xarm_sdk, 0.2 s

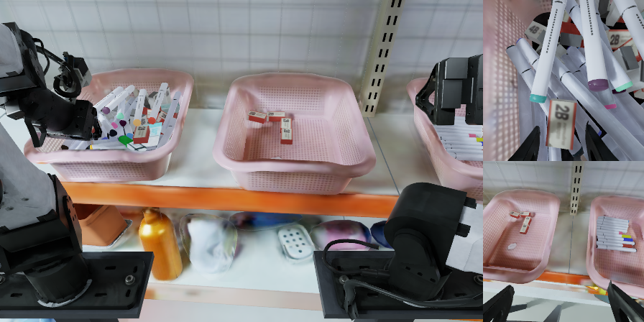R 108 -271 234, 84 3 -54, 3 -100 -1, 92. L 296 300 68, 63 -7 -78, -13 -99 -2, 43. Camera -246 -16 425, 78 2 -62, 1 -100 -2
right.set_servo_cartesian([108.1, -270.9, 233.8, -178.5, -57.5, 0.3])
right.set_gripper_position(850)
left.set_servo_cartesian([295.5, 300.2, 67.7, -178.6, -39.1, -8.3])
left.set_gripper_position(400)

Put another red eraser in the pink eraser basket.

right.set_servo_cartesian([108.2, -271.0, 233.9, -178.4, -57.6, 0.2])
left.set_servo_cartesian([300.7, 301.4, 70.1, -178.1, -39.4, -8.8])
left.set_gripper_position(408)
